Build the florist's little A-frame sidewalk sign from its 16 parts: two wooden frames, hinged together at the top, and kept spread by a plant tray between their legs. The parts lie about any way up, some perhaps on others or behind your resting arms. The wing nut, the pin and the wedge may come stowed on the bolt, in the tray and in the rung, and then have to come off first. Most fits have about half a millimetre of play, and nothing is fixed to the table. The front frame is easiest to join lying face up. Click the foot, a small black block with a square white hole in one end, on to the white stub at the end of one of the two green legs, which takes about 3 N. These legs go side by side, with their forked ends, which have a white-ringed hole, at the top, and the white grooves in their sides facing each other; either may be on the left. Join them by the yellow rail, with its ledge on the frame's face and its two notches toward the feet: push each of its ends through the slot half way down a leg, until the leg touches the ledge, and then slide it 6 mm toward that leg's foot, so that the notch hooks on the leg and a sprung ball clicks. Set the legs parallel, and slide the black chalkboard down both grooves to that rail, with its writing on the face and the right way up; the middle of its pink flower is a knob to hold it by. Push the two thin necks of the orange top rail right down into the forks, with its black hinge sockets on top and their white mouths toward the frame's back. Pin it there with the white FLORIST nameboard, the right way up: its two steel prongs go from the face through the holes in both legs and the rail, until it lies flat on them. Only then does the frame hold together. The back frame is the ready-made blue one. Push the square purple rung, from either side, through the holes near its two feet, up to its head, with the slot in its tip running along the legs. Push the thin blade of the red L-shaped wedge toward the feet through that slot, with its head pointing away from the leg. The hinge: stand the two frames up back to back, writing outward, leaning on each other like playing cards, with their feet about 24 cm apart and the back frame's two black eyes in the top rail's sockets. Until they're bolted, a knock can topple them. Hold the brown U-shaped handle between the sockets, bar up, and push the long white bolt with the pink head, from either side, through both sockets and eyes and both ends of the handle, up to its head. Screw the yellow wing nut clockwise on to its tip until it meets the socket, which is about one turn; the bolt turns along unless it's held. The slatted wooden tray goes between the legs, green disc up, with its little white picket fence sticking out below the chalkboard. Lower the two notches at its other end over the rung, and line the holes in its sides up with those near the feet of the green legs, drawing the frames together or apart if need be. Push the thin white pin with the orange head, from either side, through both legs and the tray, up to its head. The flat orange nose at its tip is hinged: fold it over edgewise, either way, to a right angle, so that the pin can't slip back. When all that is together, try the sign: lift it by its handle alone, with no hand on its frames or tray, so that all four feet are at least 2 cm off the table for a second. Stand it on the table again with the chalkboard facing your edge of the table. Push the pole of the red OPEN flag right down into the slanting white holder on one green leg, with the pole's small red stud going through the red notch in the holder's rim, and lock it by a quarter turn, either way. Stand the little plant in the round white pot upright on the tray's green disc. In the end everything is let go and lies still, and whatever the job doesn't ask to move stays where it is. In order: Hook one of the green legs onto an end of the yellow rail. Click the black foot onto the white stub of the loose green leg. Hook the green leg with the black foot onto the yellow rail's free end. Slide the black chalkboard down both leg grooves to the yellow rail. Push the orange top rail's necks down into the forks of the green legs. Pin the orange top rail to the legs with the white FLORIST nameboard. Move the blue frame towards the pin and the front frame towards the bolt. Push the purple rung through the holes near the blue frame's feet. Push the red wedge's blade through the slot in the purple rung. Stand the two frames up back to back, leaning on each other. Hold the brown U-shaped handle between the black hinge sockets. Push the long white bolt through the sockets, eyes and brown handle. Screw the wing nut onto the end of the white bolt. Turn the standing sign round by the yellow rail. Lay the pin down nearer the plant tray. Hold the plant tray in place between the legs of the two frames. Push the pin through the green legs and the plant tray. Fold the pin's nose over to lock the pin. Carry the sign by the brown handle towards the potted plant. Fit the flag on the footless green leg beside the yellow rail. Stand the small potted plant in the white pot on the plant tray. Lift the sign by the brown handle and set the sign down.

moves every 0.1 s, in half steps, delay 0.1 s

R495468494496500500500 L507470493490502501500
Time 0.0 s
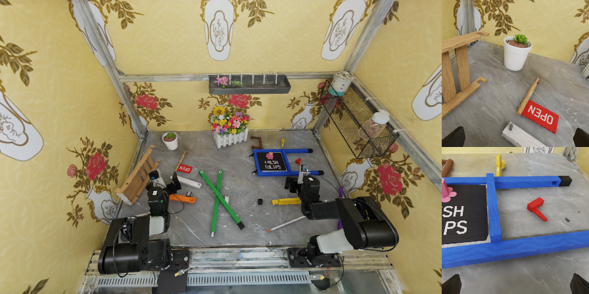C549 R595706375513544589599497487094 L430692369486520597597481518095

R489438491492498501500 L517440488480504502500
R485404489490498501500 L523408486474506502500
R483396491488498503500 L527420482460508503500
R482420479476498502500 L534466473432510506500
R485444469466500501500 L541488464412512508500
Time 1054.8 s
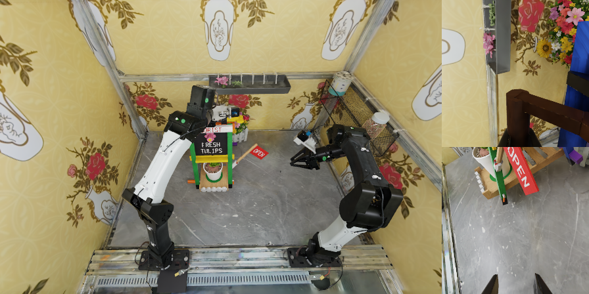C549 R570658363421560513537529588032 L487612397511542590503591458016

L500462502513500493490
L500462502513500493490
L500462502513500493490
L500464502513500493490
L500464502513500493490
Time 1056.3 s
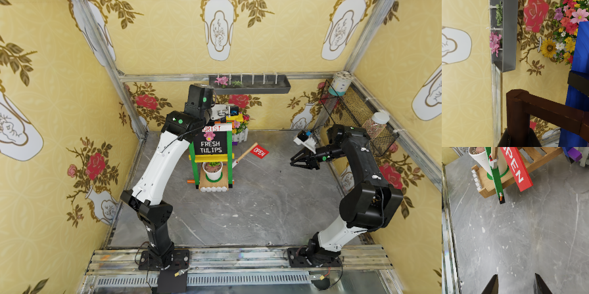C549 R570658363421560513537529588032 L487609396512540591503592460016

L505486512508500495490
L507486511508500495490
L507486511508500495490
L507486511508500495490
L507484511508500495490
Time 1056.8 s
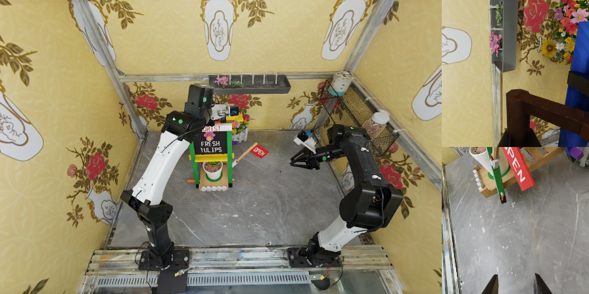C549 R570658363421560513537529588032 L487609396512540591503592460016

L507484509508500495490
L507484509508500495490
L507484511508500495490
L505484510508500495490
L505484510508500495490
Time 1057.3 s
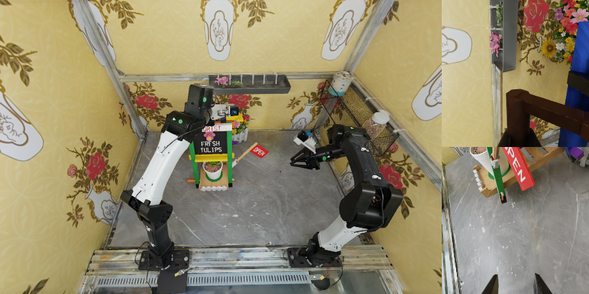C549 R570658363421560513537529588032 L487609396512540591503592460016

L507486511508500495490
L507488509508500495490
L507488509508500495490
L505488512508500495490
L505488512508500495490
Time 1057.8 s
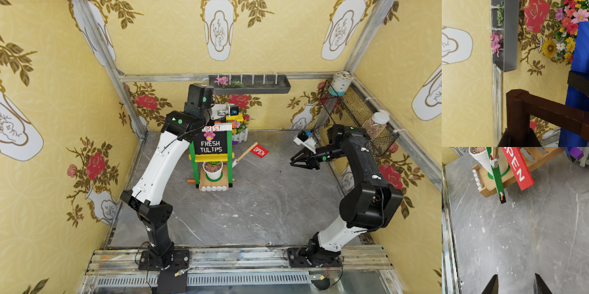C549 R570658363421560513537529588032 L487608396512539591504592460016

L505488510508500495490
L507486509508500495490
L507486509508500495490
L507486509508500495490
L505486510508500495490
L505486512508500495490
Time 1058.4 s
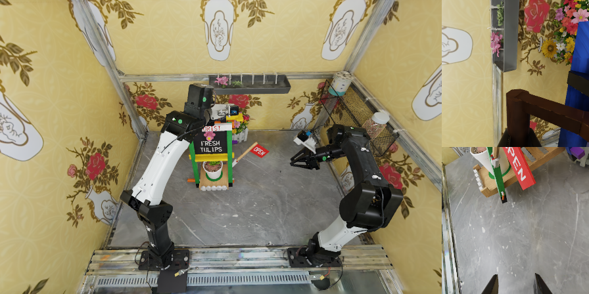C549 R570658363421560513537529588032 L487608396512539591504592460016

L505486512508500495490
L507486509508500495490
L507486509508500495490
L507484507508500495490
L505482508510500495490
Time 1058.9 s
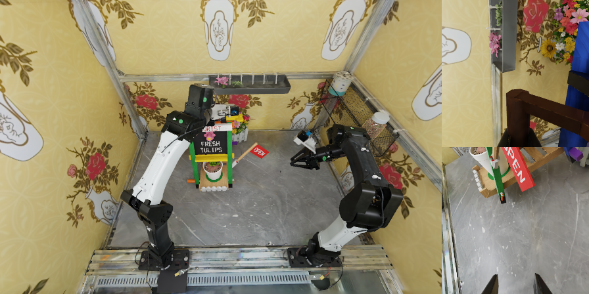C549 R570658363421560513537529588032 L487609396512540591503591460016

L503480508510500495490
L503478508509500493490
L503470506511500493490
L504466504511500493490
L504466504511500493490
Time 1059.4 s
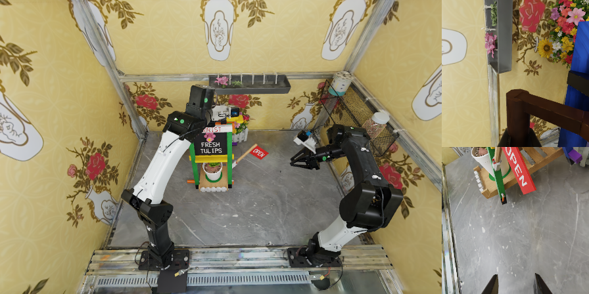C549 R570658363421560513537529588032 L487611397511541590502591458016

L503466506511500493490
L501468506511498493490
L502468504511500493490
L502472504511500493490
L503474506509500493490
L503476506509500493490
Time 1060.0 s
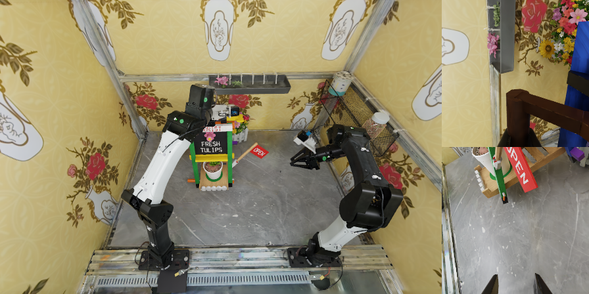C549 R570658363421560513537529588032 L487610397512540591503591459016

L502476504509500493490
L505480506510500495490
L505480506510500495490
L503482506510500495490
L503482506510500495490
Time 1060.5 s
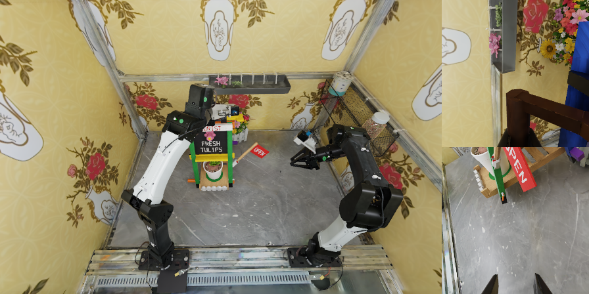C549 R570658363421560513537529588032 L487609397512540591503591460016

L503482506510500495490
L505482506508500495490
L503480506510500495490
L503474506509500493490
L503476506509500493490
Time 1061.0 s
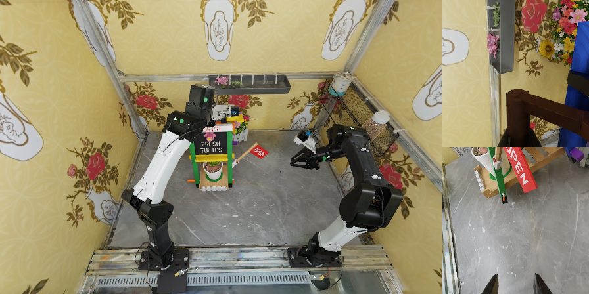C549 R570658363421560513537529588032 L487610397512540591503591459016

L502474504511500493490
L504474504511500493490
L504474504509500493490
L502468504511500493490
L500464504513500493490
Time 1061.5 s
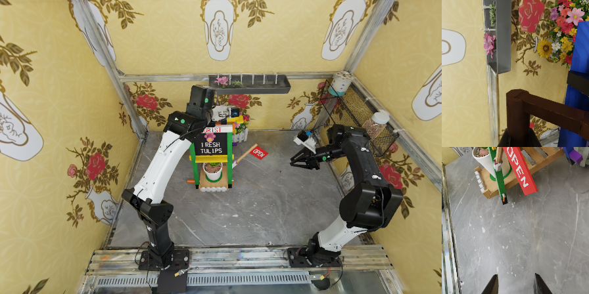C549 R570658363421560513537529588032 L487611397511542590502591458016

L502464504513500493490
L502466504511500493490
L505468506511500493490
L505476506509500493490
L507486507508502495490
L507500507504502498490
L507510509
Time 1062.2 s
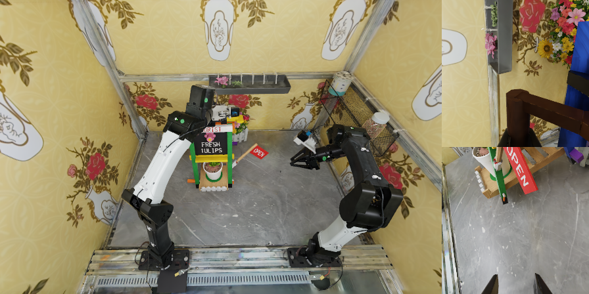C549 R570658363421560513537529588032 L488611397512541590502591458016

L507520509502500500490
L507528509500500500490
L507526511
L505522514
L505516512508500495490
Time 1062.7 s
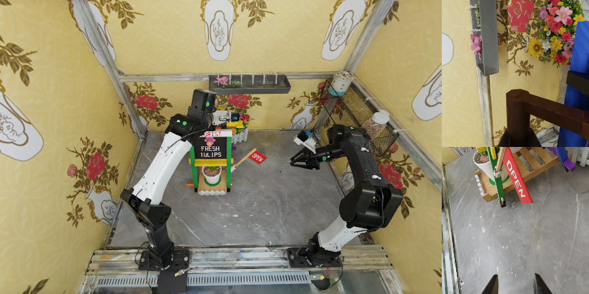C549 R570658363421560513537529588032 L488618397511546588500589454016

L505508514510500495490
L507502513512500495490
L507498513512500495490
L507500511510500495490
L505502512510500495490
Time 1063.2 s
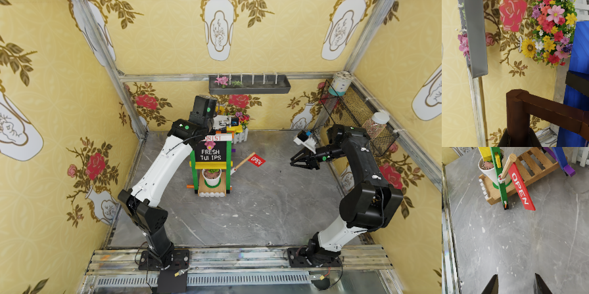C549 R570658363421560513537529588032 L488623397511547588500588453016

L505502510510500495490
L505502508508500495490
L505500508508500497490
L505500508506500497490
L505506508
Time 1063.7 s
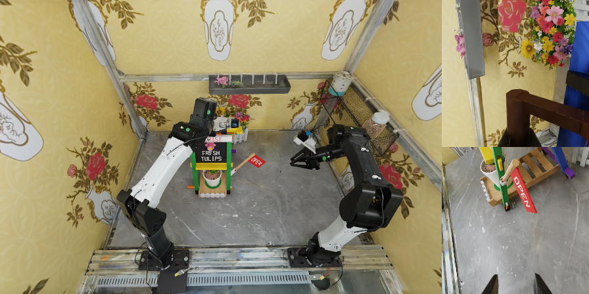C549 R570658363421560513537529588032 L488625397511546588500589454016

L505510510504500500490
L503514510502500500490
L505518508
L505520508498500500490
L505522508
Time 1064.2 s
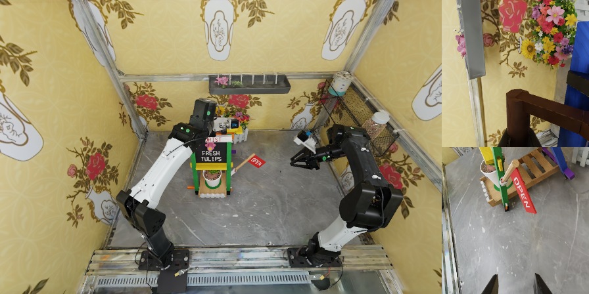C549 R570658363421560513537529588032 L488625397511545588500589455016

L505522508
L505522508
L505522508
L505522508
L505522508
L505520506
L504520504
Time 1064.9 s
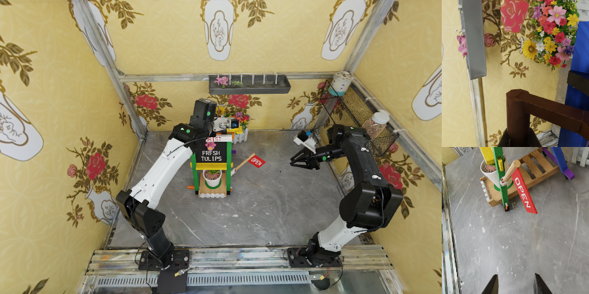C549 R570658363421560513537529588032 L488625398511544589500590456016

L504520502
L504518500
L502518500494500503490
L502518500494500503490
L502518500494500503490
L500518500494500503490
L500518500494500503490
L500516500494500503490
L500516500494500503490
L502516500
L500516500
L500516500
L500516500
L502514498
L502514500
L500514500
L500514500
L500514500
L500514500
L500514500
L500514500
L500512500
L500512500
L500512500
L502512498
L502512500
L500512500
L500510500
L500510500
L500510500
L500510500
L502510498
L502510498
L500510502
L500510504
L501510506
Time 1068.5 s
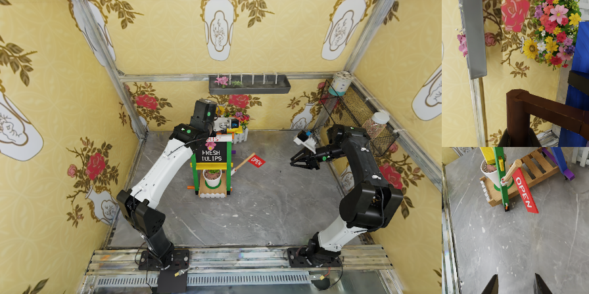C549 R570658363421560513537529588032 L488625398511543589500590456016

L501510506496500500490
L501510508
L501510510494502501490
L501510510
L501510508
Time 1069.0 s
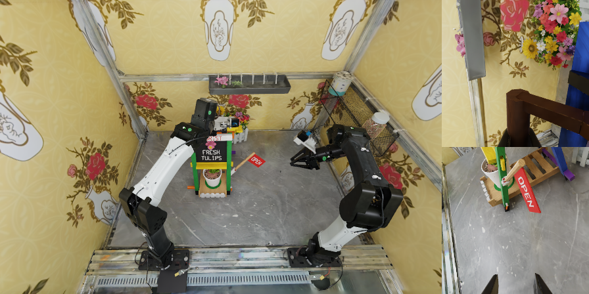C549 R570658363421560513537529588032 L488626400510545589501589455016

L503508506
L503508506
L505508506
L505508506
L505506506498504500514
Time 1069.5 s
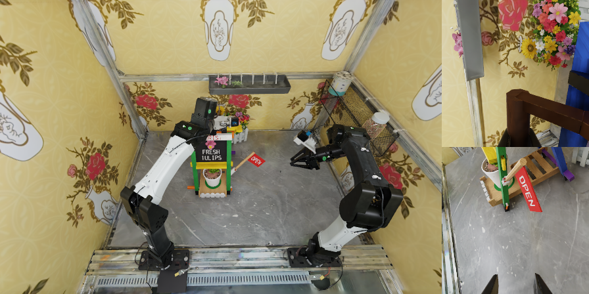C549 R570658363421560513537529588032 L488626401510546588501589454016

L505506506498504500513
L503506506498504500512
L497502508
L493496507505500508500
L493494507505500508500
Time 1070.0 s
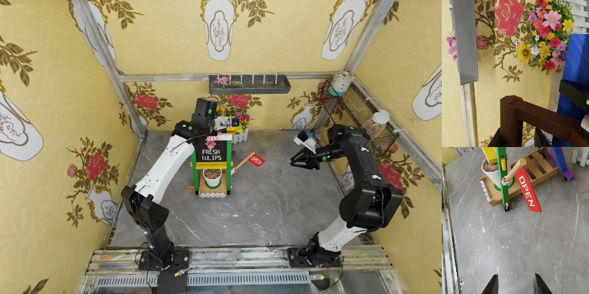C549 R570658363421560513537529588032 L489628400513548587503587451028

L495494506505500506500
L495494506505498506500
L496494504
L498494504
L500494502
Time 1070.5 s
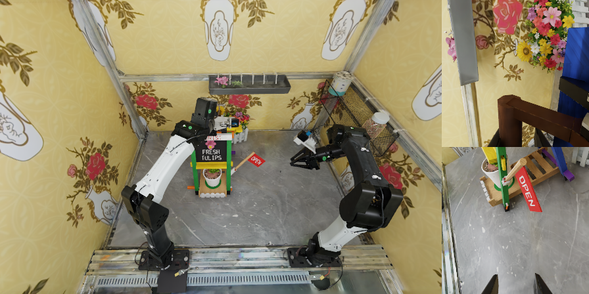C549 R570658363421560513537529588032 L489628401512548587500588452028

L500494502
hold
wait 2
L501492486
L500486474
L497480460
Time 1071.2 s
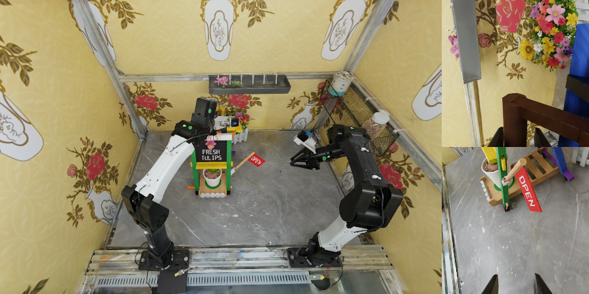C549 R570658363421560513537529588032 L488627401511547588500588453028

L494474450
L490470427
L484470409
L474482390494500495500
L468498380491498493500
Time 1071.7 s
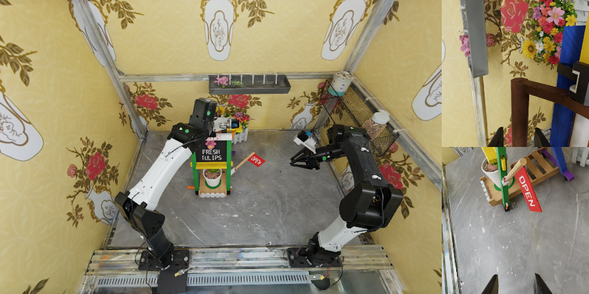C549 R570658363421560513537529588032 L488622393512544589500589455028

L458522385484492483500
L453540394478486476500
L441566399468478459500
L435588397461470445500
L434608389456466436500
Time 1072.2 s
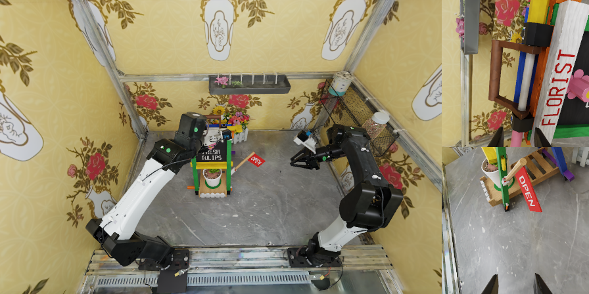C549 R570658363421560513537529588032 L480625374513549586516585450028

L432610389456460430500
L441612395454458428500
L447616400454456428500
L457616421454458432505
L465618439454460438505
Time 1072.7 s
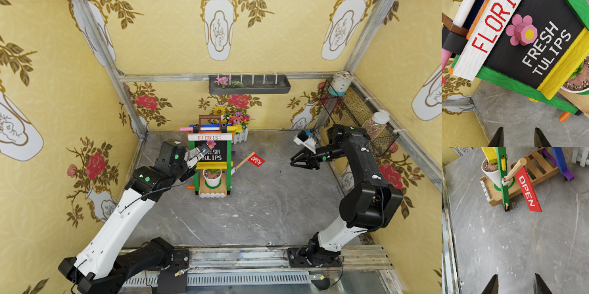C549 R570658363421560513537529588032 L466643356514562577560557444029

L470622460456460436510
L473628472454458434507
L476628476458456429511
L480618478463454425508
L488602475470456426511
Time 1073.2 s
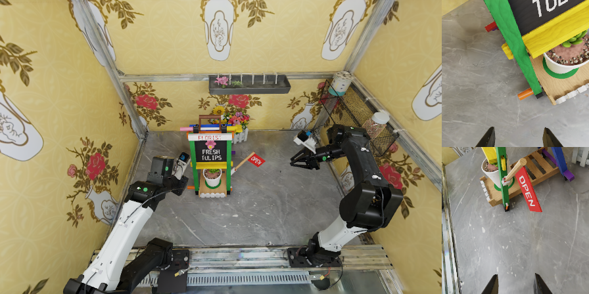C549 R570658363421560513537529588032 L456668350516575564590515459045

L494588474474460430507
L500576476478462432509
L500576474478464434506
L508552477484476451500
L515524485491490467500
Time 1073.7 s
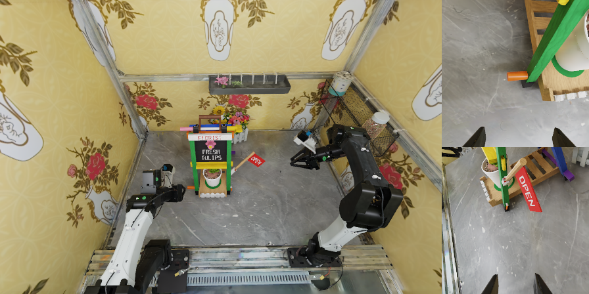C549 R570658363421560513537529588032 L450685346526577558597478487059

L521504490498500480500
L515504491499502488500
L511508487497502490500
L509510485497502492500
L507510487497502494500
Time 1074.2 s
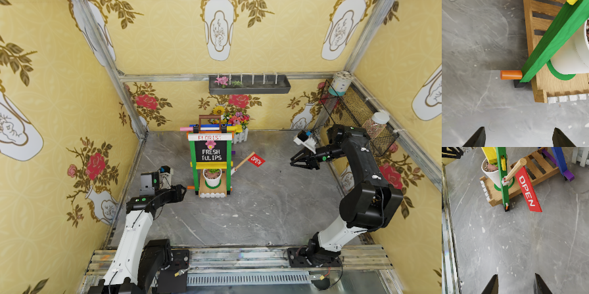C549 R570658363421560513537529588032 L451687346532575558594465493059

L505508490
L503504494
L502504496
L500504496
L500504496
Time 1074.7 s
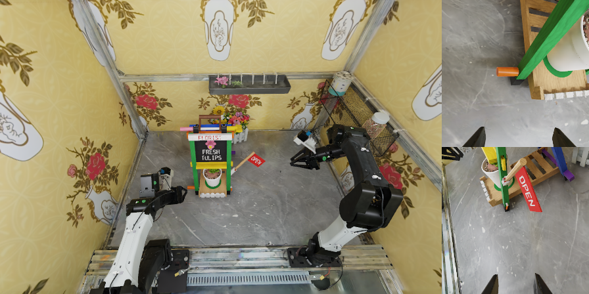C549 R570658363421560513537529588032 L452688345534574557593463492059

hold
hold
hold
hold
hold
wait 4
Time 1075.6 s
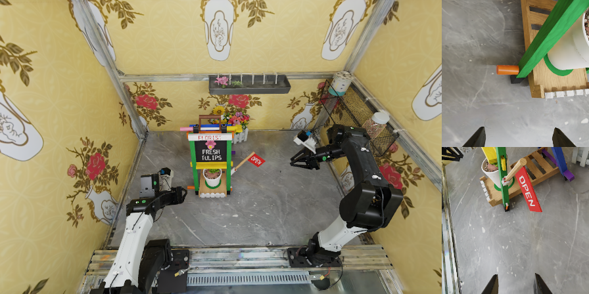C549 R570658363421560513537529588032 L452688344534575557593463492059

hold
hold
hold
hold
hold
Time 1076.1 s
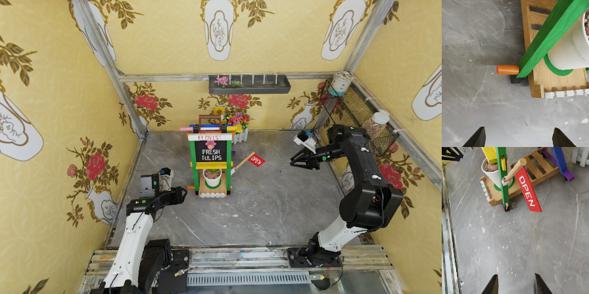C549 R570658363421560513537529588032 L452688344534575557593463492059

done
